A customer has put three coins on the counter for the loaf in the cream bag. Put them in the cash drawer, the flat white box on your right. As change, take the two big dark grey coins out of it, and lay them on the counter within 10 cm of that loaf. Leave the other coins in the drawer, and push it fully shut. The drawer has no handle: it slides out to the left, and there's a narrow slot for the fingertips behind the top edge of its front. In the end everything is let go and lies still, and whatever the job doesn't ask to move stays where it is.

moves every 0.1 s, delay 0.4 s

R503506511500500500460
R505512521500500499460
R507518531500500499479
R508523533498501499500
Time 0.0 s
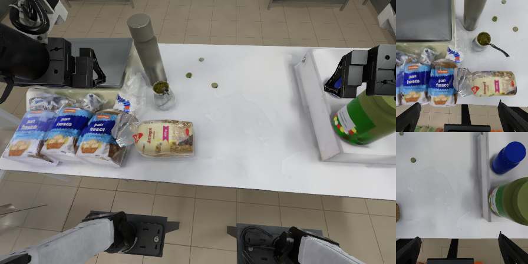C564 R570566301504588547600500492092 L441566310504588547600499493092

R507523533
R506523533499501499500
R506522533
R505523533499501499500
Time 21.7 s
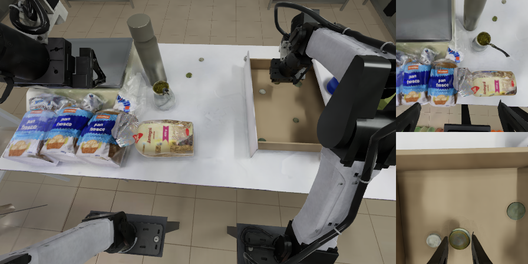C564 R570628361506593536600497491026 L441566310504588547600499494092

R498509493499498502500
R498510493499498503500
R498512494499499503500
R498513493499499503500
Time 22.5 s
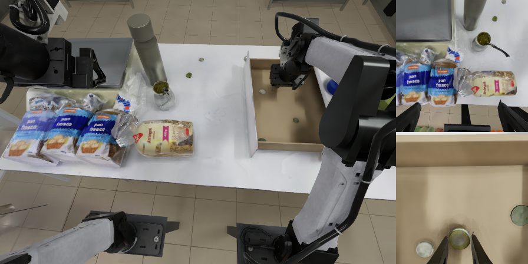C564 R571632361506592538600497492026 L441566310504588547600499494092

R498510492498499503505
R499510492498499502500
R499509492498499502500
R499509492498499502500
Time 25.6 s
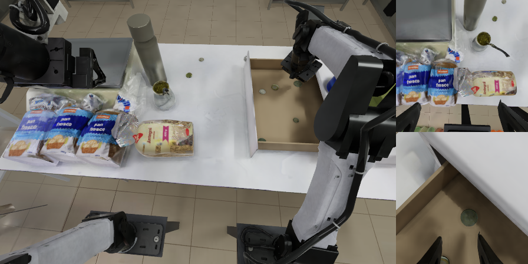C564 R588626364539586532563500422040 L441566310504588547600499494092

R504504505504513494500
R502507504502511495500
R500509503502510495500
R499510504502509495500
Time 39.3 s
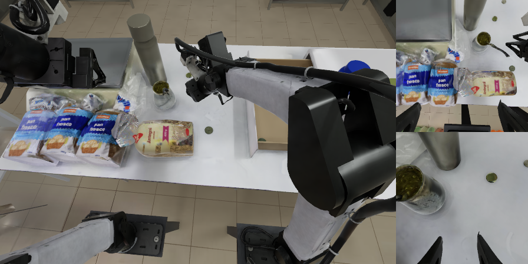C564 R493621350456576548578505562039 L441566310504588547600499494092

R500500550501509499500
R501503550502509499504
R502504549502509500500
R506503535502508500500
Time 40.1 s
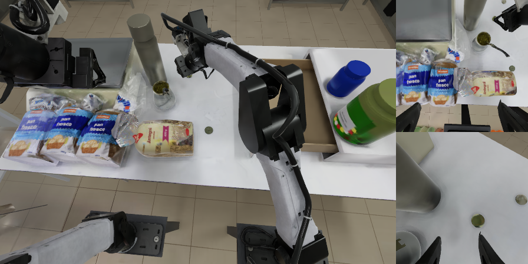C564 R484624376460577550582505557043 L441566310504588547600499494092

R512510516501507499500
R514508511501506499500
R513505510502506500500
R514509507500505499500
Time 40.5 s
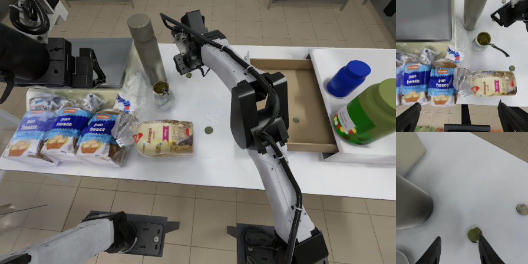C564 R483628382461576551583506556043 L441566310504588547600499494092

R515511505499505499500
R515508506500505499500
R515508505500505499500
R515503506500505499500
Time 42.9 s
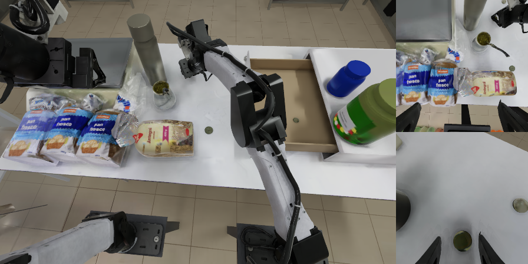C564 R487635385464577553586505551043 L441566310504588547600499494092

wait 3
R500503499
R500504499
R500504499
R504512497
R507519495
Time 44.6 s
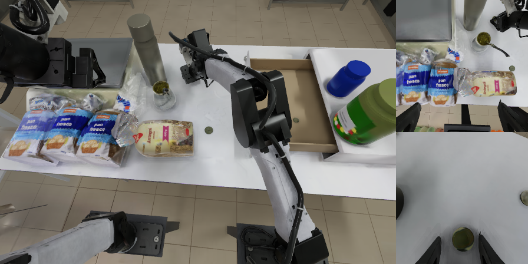C564 R488640383464575555586504551043 L441566310504588547600499494092

R505512497498500498495
R505512498498500498494
R504512497498501499494
R503511497498501499494
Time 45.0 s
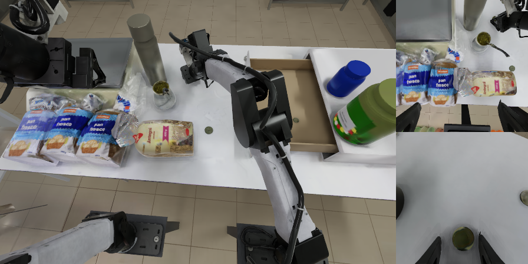C564 R488640383464575555586504551042 L441566310504588547600499494092

R502511497497500499494
R501511496497500499494
R500510497498500499494
R499509497498500500494
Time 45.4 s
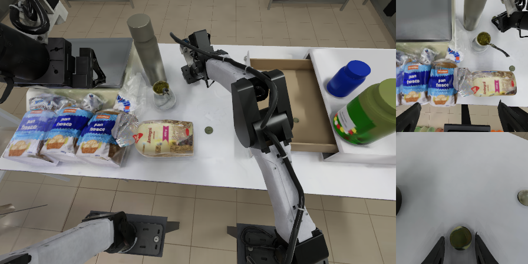C564 R488640383464575556586503551033 L441566310504588547600499494092

R499509496497500500494
R499509496497500500494
R499508497498500500495
R498508497498500500507
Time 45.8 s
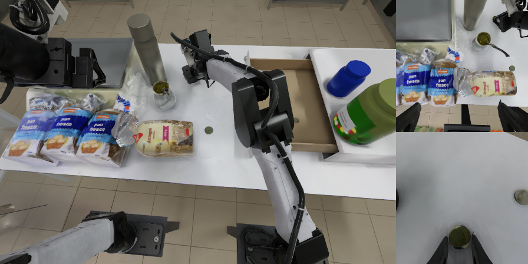C564 R489640384465575556586503550026 L441566310504588547600499494092

R498499498
R499490500
R499482501
R498473505
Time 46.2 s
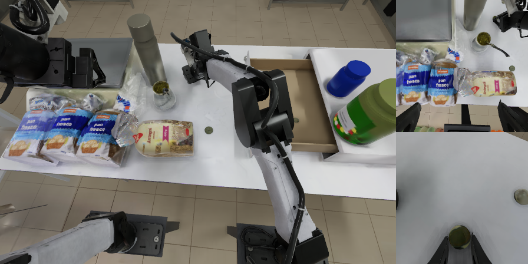C564 R489640384465575556586503550025 L441566310504588547600499494092

R497475507504500501500
R495475511506500502500
R495476512507500503500
R495476512507500503500
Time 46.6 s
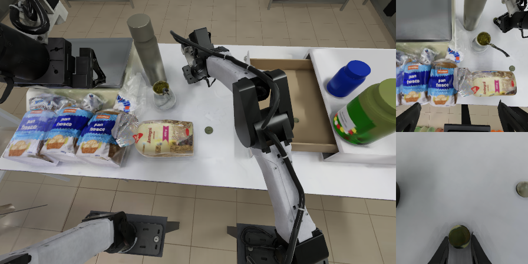C564 R490640381466579551587505550024 L441566310504588547600499494092

R495477512507500503507
R495477512507500503500
R496477512507500502507
R500500500500500500500
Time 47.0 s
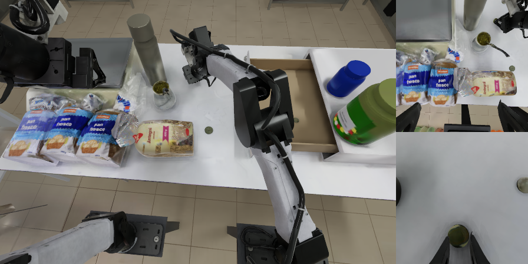C564 R490640380467580550587505550022 L441566310504588547600499494092

R500500500500500500507
R500502499
R500502499499500500507
R501502499
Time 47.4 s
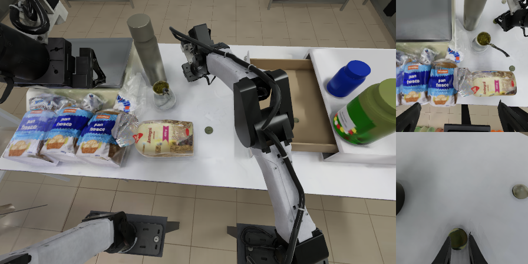C564 R490637382466578552587504550019 L441566310504588547600499494092

R500502499499500500507
R500502499
R500502499499500500507
R500502499
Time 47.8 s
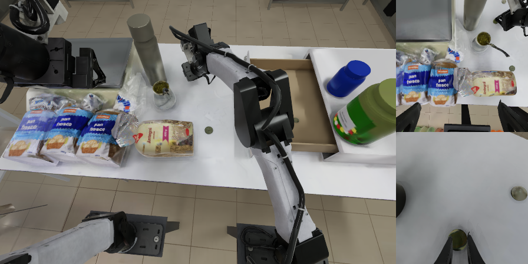C564 R490637382466578552587504550015 L441566310504588547600499494092

R500503498499500500507
R500503499
R500503499500500500507
R500502499
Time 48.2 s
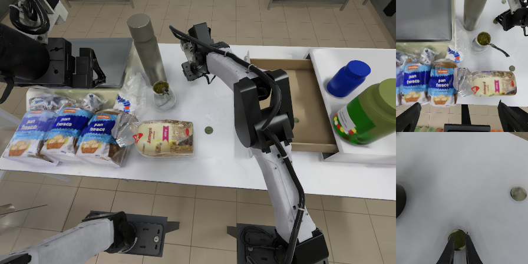C564 R490637382466578552587504550012 L441566310504588547600499494092

R500503499500500500507
R500503499
R501503499500500499507
R501504498
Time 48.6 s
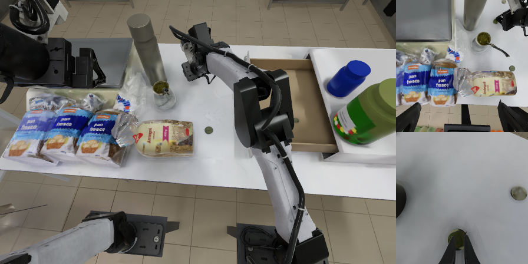C564 R490637382466578552587505550008 L441566310504588547600499494092

R501504498499500499507
R501503498
R501502499500500500507
R501501499
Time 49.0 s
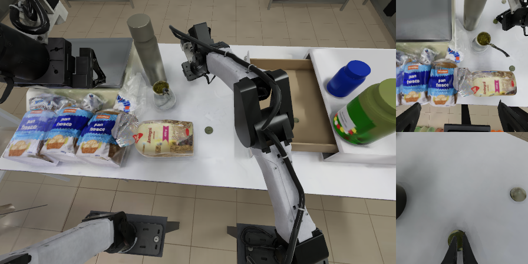C564 R490637382466578553587505550005 L441566310504588547600499494092

R501499500500500500507
R500496501
R499495501
R499495501
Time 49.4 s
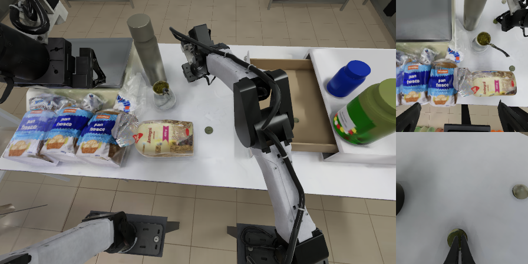C564 R490638382466579552587505549001 L441566310504588547600499494092

R500495502501500500540
R500496502501500500540
R500496502501500500522
R500496501
R500496501
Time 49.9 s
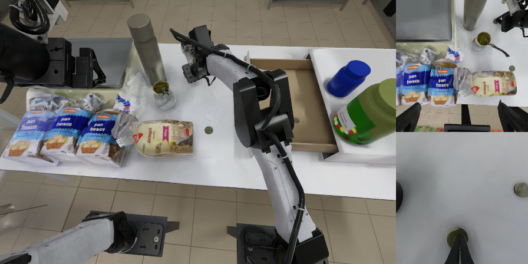C564 R490639381466579551587505549010 L441566310504588547600499494092

R500496501
R500496501
R500496501
R499498500
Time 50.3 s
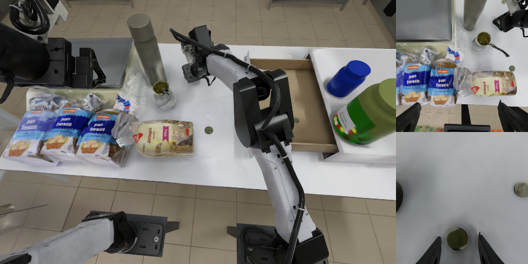C564 R490639381466579551587505549042 L441566310504588547600499494092

R499499498
R499501497501500499500
R500504496
R500505495
R500505496
R499503496
R500503495
R500503495
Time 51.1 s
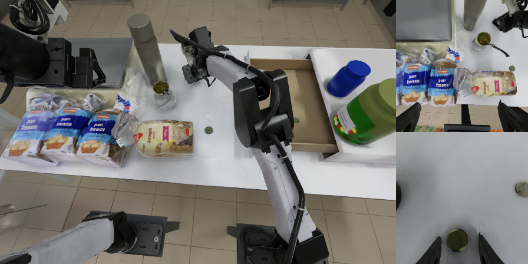C564 R490640381466579552587505549042 L441566310504588547600499494092

R500503494
R500503494
R500503494
R500503495
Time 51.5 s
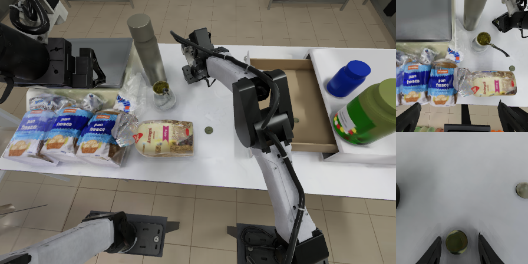C564 R490640382466578553587505550042 L441566310504588547600499494092

R499503496
R499503497
R499503497
R499502498
R499502498
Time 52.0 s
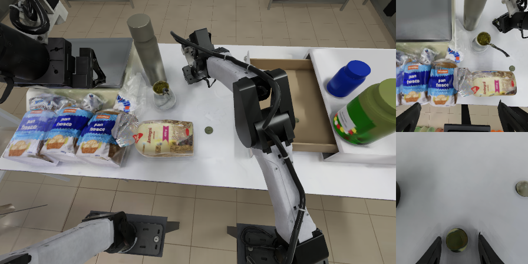C564 R490640381466578553587504549042 L441566310504588547600499494092

R499502499
R499502499
R499502499
R499502499
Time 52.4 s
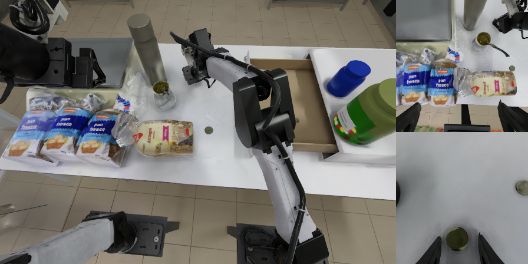C564 R490640381467578553587504549042 L441566310504588547600499494092

R499502499
R500502499
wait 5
R500502500500500499495
R500502500500500499495
R500501500500500500494
R499501499500499500494
R499501499500499500494
R499501499500499500494
R498501499499500501494
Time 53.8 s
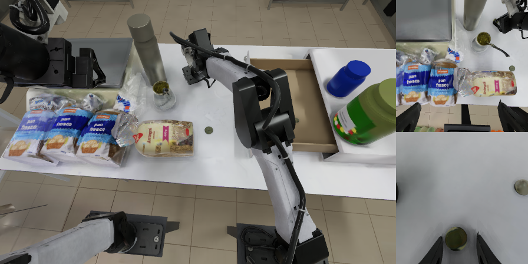C564 R491640381468578553587503549037 L441566310504588547600499494092

R498501499499500501494
R498501499500500501494
R498501500500500501494
R499501499499500501495
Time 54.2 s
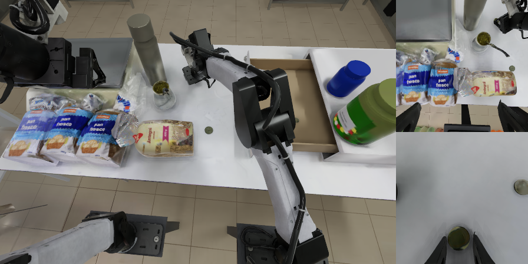C564 R491640381468578553587502549028 L441566310504588547600499494092

R499501499499500501495
R498492501500500501507
R497484502
R496475506
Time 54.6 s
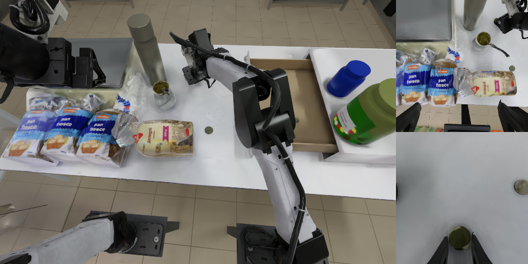C564 R491640381468578553587502549026 L441566310504588547600499494092

R496466511
R497468517505501502500
R500479517506501502500
R502494512504502500500
R504499510
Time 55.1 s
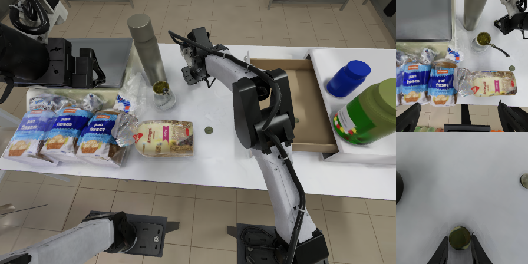C564 R490638378468581548586504550026 L441566310504588547600499494092

R504499510
R504500510
R504499509
R504496508
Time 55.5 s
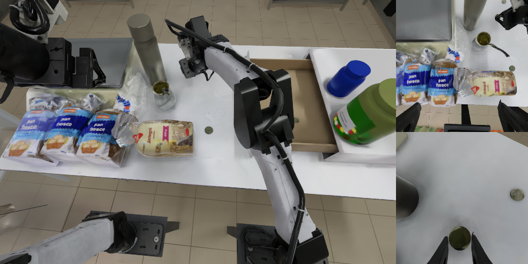C564 R488632380466579550586504551026 L441566310504588547600499494092

R504494507
R504494505
R503498503
R502499502
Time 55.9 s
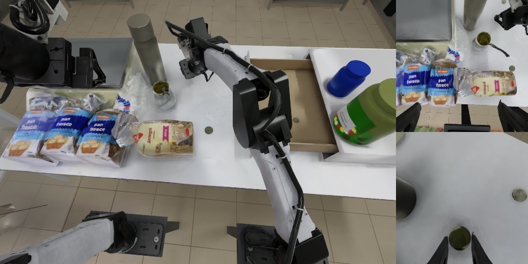C564 R488633381466580550586504551026 L441566310504588547600499494092

R501499501
R501499501
hold
hold
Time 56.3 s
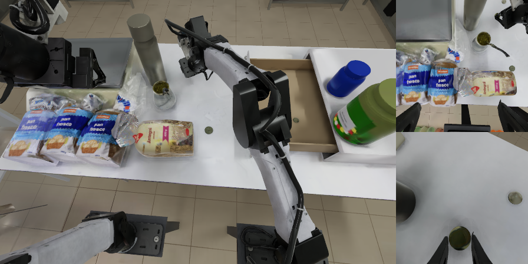C564 R488632382467579552587503550026 L441566310504588547600499494092

R509494494
R519489488499501500500
R530484480
R536466481500502500500
R538451484504502501500
R536447483505501502500
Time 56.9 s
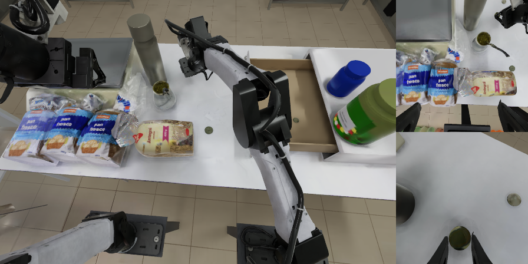C564 R489634382467579552587503550026 L441566310504588547600499494092

R534454479504500501500
R533463477
R533468476501499501500
R533469475
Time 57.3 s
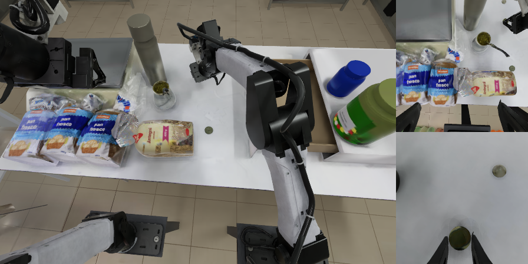C564 R500632375471582550589503545026 L441566310504588547600499494092

R533467475501499501500
R533466474
R533467472501498501500
R533470471501498501500
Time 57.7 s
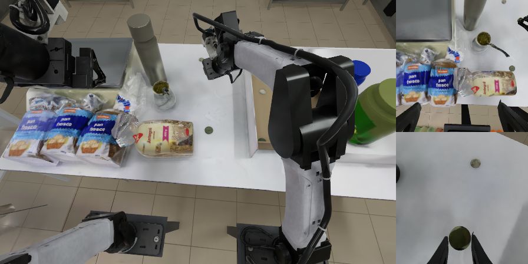C564 R511624370473581551590503543026 L441566310504588547600499494092

R533473470500499501500
R532475470
R532477469500498500500
R532479469500498500500
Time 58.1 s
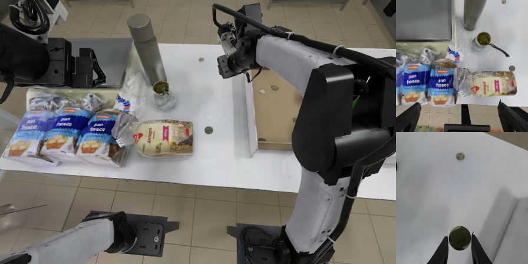C564 R522617364474581552591503540026 L441566310504588547600499494092

R532482468501499500500
R532485467
R532490466500499501500
R531494467
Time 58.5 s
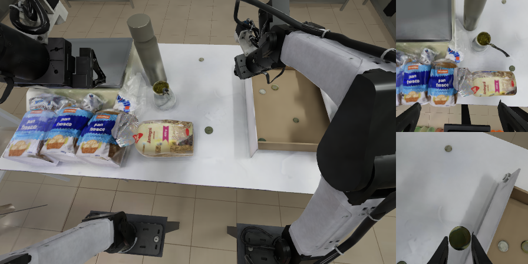C564 R534611357476582552593503538026 L441566310504588547600499494092

R528503466499498501500
R524510466499498501500
R519517468500498501500
R516521471501499501500
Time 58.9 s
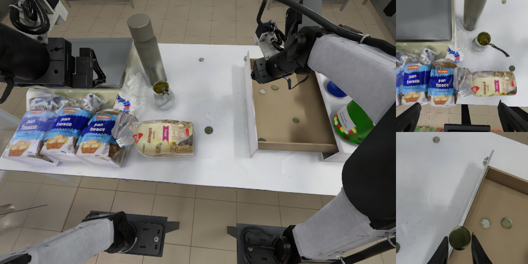C564 R546609350479582552594502535026 L441566310504588547600499494092

R512525473
R509526475501498501500
R504516480
R501513483501498501500
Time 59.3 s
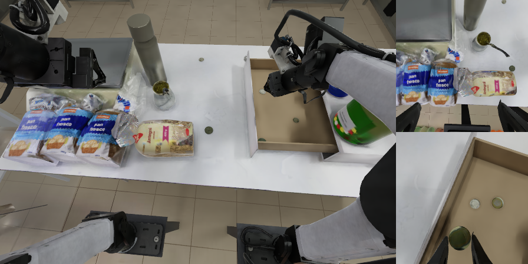C564 R556615342480584551595503532026 L441566310504588547600499494092

R500511487
R500514486
R500514486
R499509488
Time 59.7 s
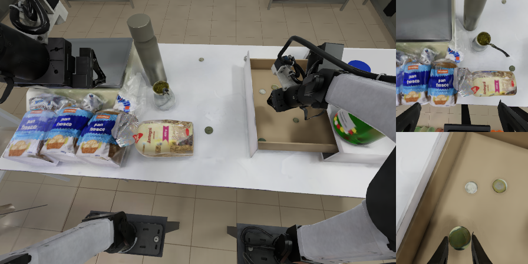C564 R560625337481584551595503531026 L441566310504588547600499494092

R497510488498498502500
R497511489499498502500
R497514489498498502500
R497517488497497502500
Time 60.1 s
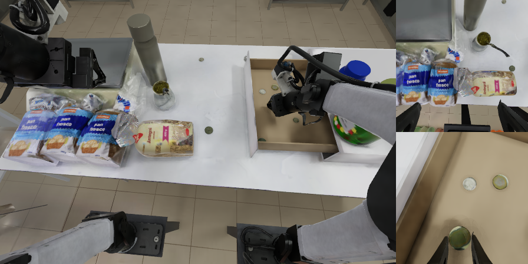C564 R561628336482583553595501530026 L441566310504588547600499494092

R497518488497497502500
R497516488497498502500
R497514487497498502500
R497513488497498502500
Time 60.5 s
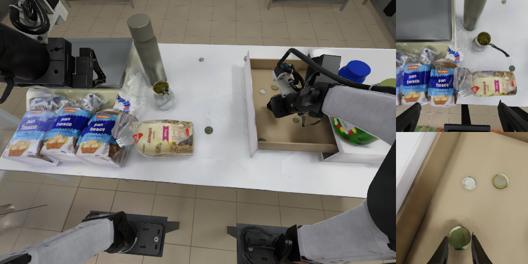C564 R561629336482582554595501530026 L441566310504588547600499494092

R497512488497498502514
R497512488497498502511
R497511488497498502505
R497510488497498502500
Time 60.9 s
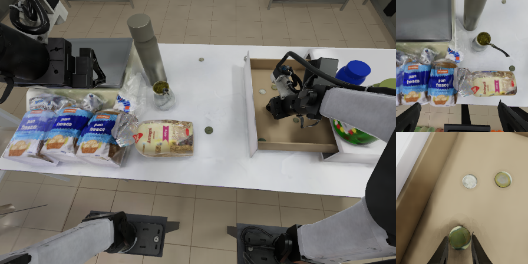C564 R561631336482582554595500531026 L441566310504588547600499494092

R497510488497498502500
R497510488497498502500
R497507491498498502500
R498504495
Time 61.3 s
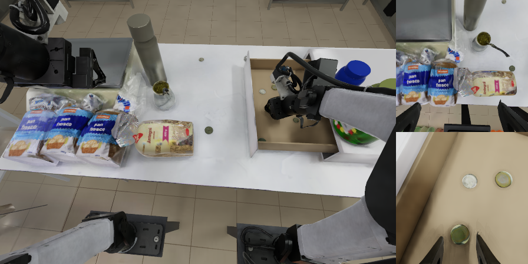C564 R561632336482582554595500531037 L441566310504588547600499494092

R498501497
hold
hold
hold
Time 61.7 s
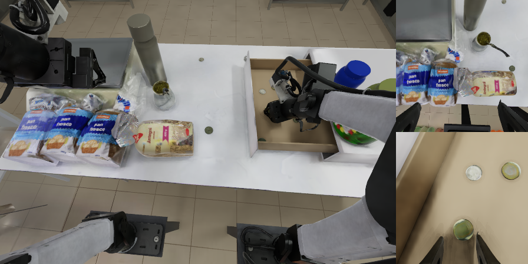C564 R560634334481583552595503531037 L441566310504588547600499494092

hold
R499487497497502499500
R498475493494504498500
R497469492491508496495
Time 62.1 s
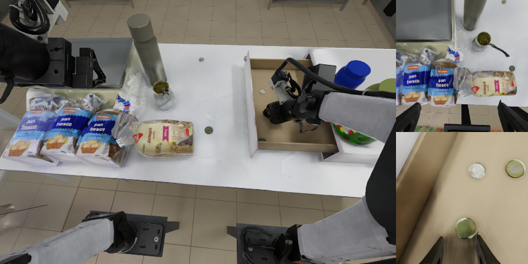C564 R560634333479583551595503532037 L441566310504588547600499494092

R499466495491511494495
R496469497490513493494
R496475496489514493494
R497479494488514493494
R497482493488515494494
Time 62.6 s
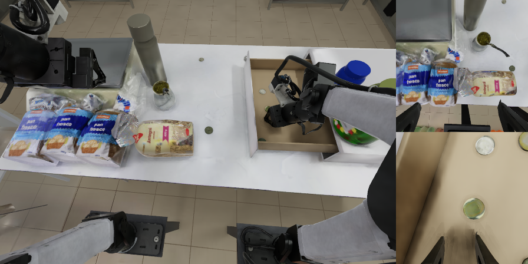C564 R559634326480590538596509528033 L441566310504588547600499494092

R497486493487515495494
R495491492485514495494
R494494490484514496494
R494495490484513497494
